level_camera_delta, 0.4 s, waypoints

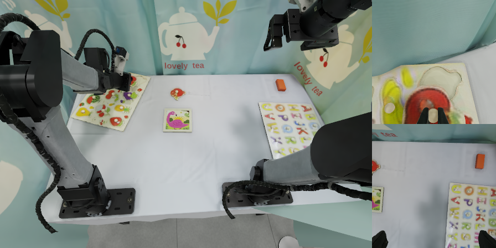R 252 266 400, -4 88 46, 100 1 7, 93. L -218 529 552, 26 62 74, 95 -2 -32, 11. Camera 580, 2 84 54, 100 -3 0

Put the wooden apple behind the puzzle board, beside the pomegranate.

R500500500 L566498477505495501489
